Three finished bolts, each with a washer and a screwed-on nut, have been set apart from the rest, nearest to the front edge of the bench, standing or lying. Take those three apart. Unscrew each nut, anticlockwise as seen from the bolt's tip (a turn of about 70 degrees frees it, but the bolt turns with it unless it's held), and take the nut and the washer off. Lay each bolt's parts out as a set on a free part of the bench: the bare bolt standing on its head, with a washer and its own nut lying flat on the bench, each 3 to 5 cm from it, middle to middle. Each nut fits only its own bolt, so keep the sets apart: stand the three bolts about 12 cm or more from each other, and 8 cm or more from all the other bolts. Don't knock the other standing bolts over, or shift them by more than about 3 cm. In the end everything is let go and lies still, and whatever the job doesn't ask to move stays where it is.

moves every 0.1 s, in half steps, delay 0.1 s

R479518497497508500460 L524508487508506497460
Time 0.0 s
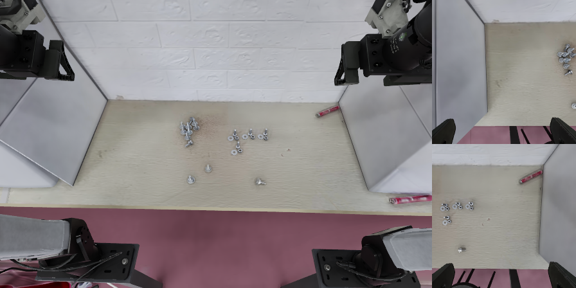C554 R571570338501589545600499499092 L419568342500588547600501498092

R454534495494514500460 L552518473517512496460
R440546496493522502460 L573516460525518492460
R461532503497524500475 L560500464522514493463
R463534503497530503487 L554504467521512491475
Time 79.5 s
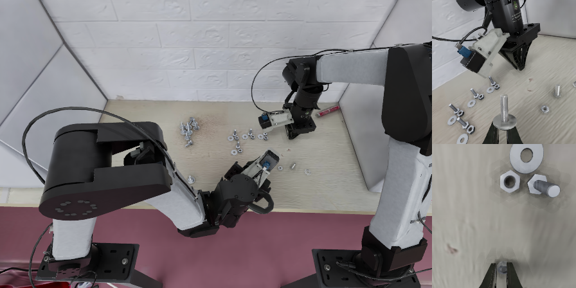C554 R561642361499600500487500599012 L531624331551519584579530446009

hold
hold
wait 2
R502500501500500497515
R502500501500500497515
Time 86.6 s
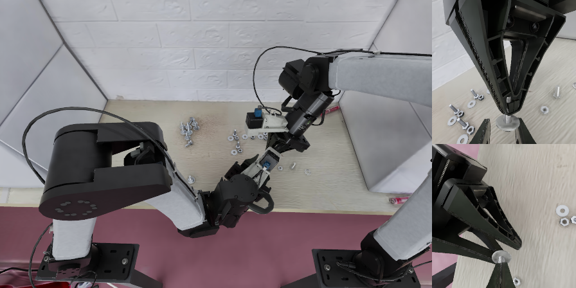C554 R535620328455585474485521597003 L531623331551517584579529446026

R547480569523498485498 L467492483482502508500
R558502568522496477498 L470490492479504509500
R564516570522494471498 L478478495476504503500
R568526574520494467498 L487476497475506502500
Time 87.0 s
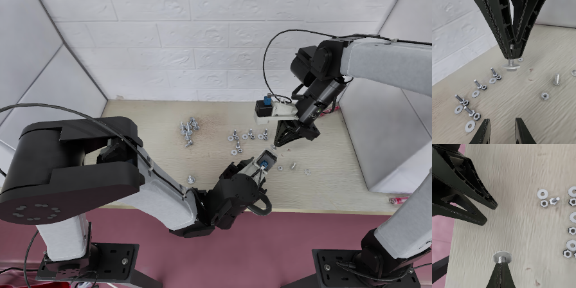C554 R541617336458589483488513598003 L528624329549529582576532443026

R570526578520494467498 L494464500473504498500
R551518560516494475498 L507456501481504489500
R554518560516494475498 L507458498481504489500
R560518565516494472498 L495474496477504499500
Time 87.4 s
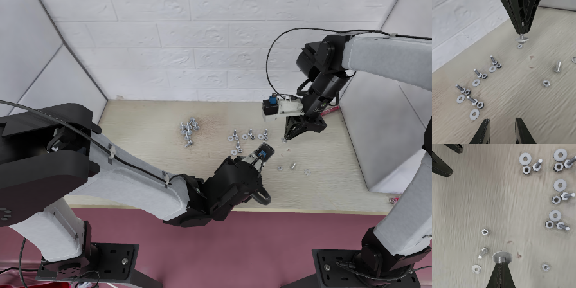C554 R550621344470595488489509599003 L525623329547542577574529439026

R570522575519494469498 L488478495473504504500
R574524579519494466498 L493470496473504501500
R577524579520494464498 L494466495472504499500
R577522579520494464498 L494470495472504499500
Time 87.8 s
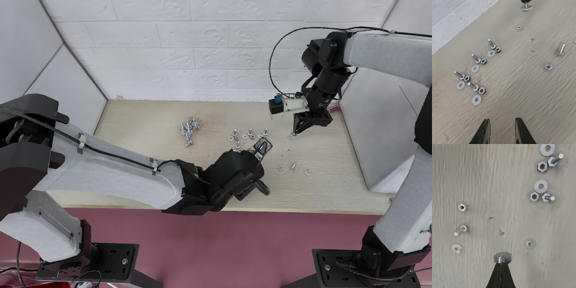C554 R559624353482598494490504599003 L521624328542558570570528435026

R577530576519496466498 L490472494469504502500
R574538574517496465498 L487474494464506506500
R554530554511496472498 L495472496473504501500
R536540526503494479498 L500474494474504499500
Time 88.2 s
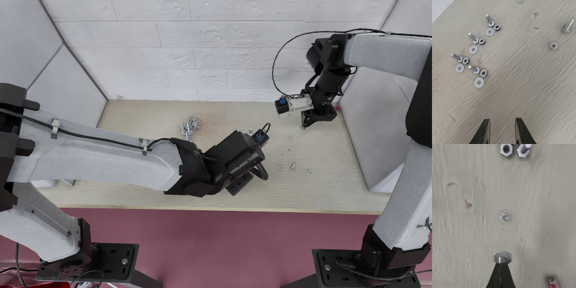C554 R569629362495600502490498599003 L516625328535574558568523430026

R522546511500494487498 L493480489473506504500
R518554500496494489498 L491484492473504504500
R512556486491496492498 L490488494469504508500
R505548491493496496498 L484494491463506513500
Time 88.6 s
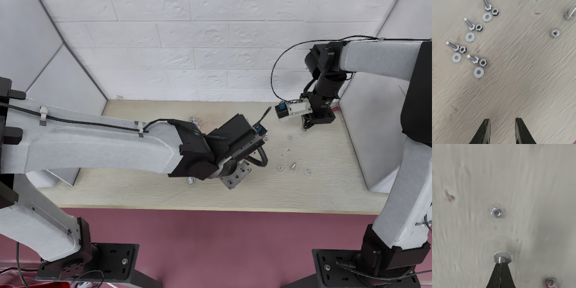C554 R571634364498600503489496599003 L513624327529583547566518427026

R504532498495496496498 L492498494472506508500
R504522498495496496498 L502508494482506503500
R504520498495496496498 L506516492487506502500
R504518498497496497498 L501518493492506506500
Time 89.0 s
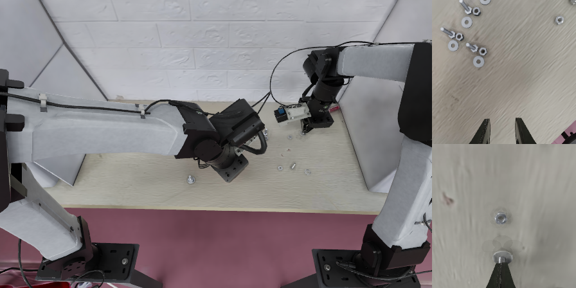C554 R571637363499600502489498599003 L511624327525590536566512426026

R504518498497496497498 L497516492495504506500
R504518498497496497498 L493512489498504506500
R504518501497496497498 L492514488499506504500
R504518501497496497498 L489518488499504507500
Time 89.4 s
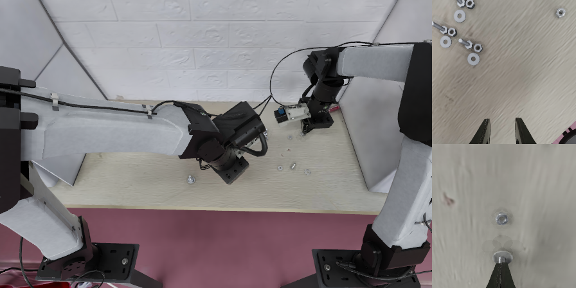C554 R571637363499600502489498599003 L511626327523591534565511425026

R504516498497496497498 L486520488499504507500
R504512501 L486520488499504507500
R503512500 L486520488499504507500
R503512500 L486518488499504507500
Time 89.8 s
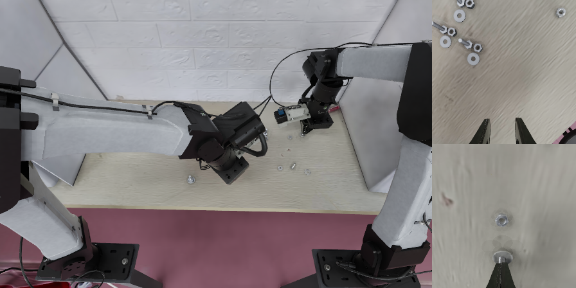C554 R571638363499600502488498599003 L511626327523591534565511425026

R504512501 L486518488499504507500
R504512501 L491512489500504506500
R504512501 L494510492500504506500
R503512500 L494510492500504506500
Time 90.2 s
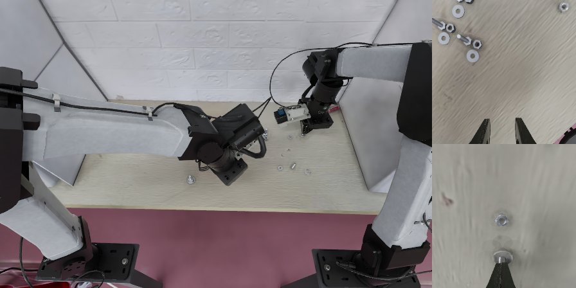C554 R571638363499600502488498599003 L511627326523591534565512425026

R504512501 L494510492499504504500
R503508500 L494510492499504504500
R504506501 L494510492499504504500
R504506501 L494510492499504504500
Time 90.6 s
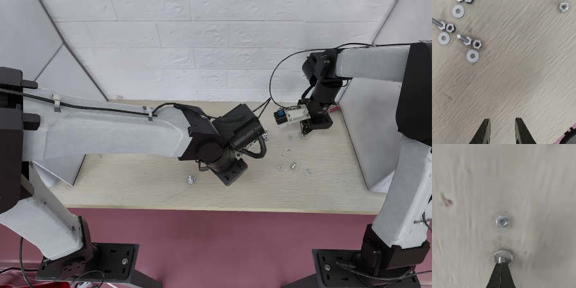C554 R571638363499600501487499599003 L510627326522591534565512425026

R504506501 L494510492499504504500
R504506501 L494508492
R504506501 L497506495
R503506500 L498502496
R503504500 L498502496
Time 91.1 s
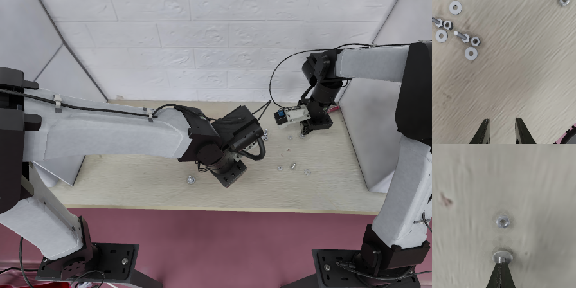C554 R571639363499600501487499599003 L510628326522592533564512424026

L498502496
L498502496
L498502496
L498502496
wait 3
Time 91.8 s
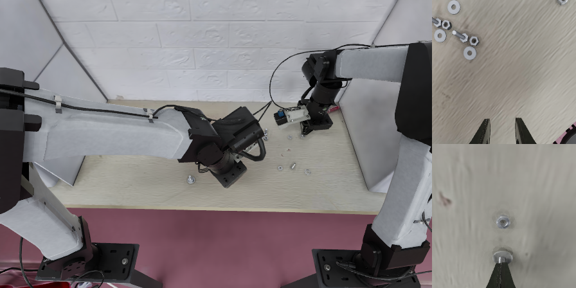C554 R572639363499600501487499599003 L510628325522592533563513424026

hold
hold
R500500500500500500528
R500500500500500500528
R500500500500500500517
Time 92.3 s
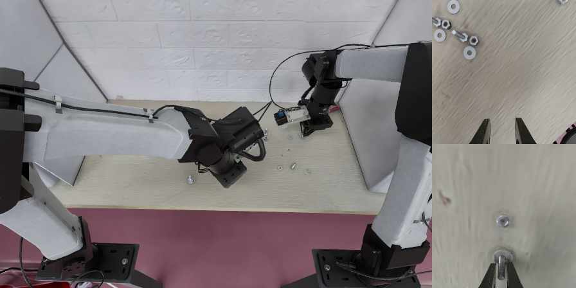C554 R572639363500600501487499599021 L510628325522592533563513424026

hold
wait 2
R497504500 L502500501
R494508500
R496512499
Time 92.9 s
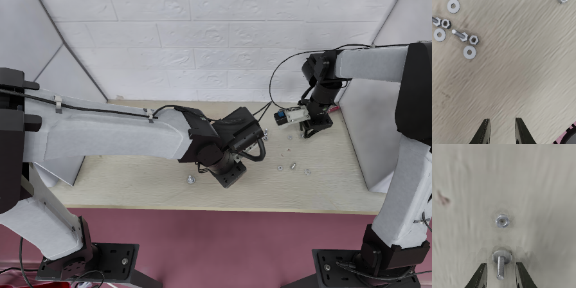C554 R572639363500600501487499599029 L510628325521592533563513424026

R497516497
R497510497
R497506497
hold
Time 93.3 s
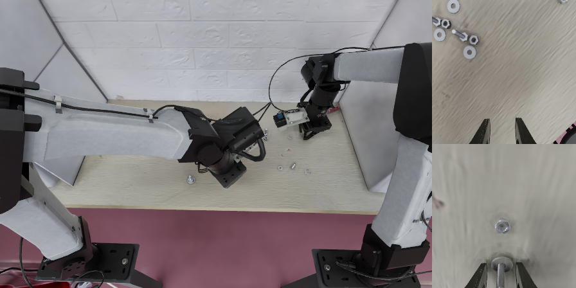C554 R572641363500600501487499599029 L510628325521592533563513424026

hold
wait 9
R500500500500500500470
R500500500502500501470
R500500500500500500484
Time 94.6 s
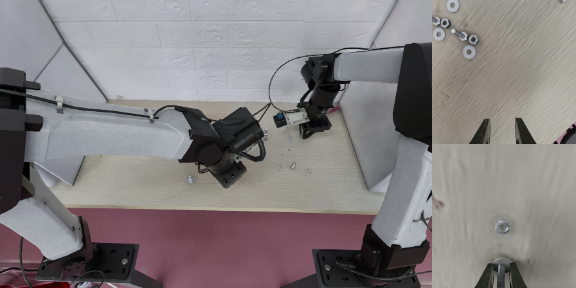C554 R572641363500600501487499599017 L510629325521592533563513424026

R498500499500500500484
R498498499500500500484
R501476498504500501490 L502500501
R503454500508500499490 L501502498
R503448500510500501490
R500440503513500500490
R500438503514500502490
R500440503514500502490
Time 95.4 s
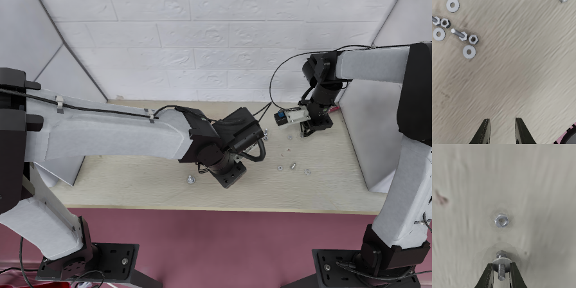C554 R572639363500600503487497599017 L510629325521592533563513424026

R498432512517500501490
R496422520520500501490
R503444518510500501490
R510464519503502500490
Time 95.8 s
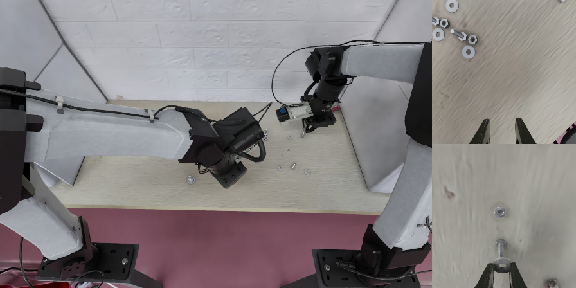C554 R572634363500600506487494599017 L510629325521592533563513424026

R529472522500502500490
R544482522498500499490
R551504514497500500490
R540514508497498500490
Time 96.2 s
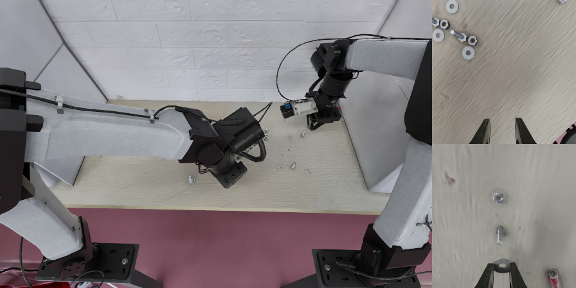C554 R576633364500600503489497599017 L510628325522592533563513424026

R529518503 L497502500
R518516500 L497502500
R514518499 L497502500
R508520499 L497502500
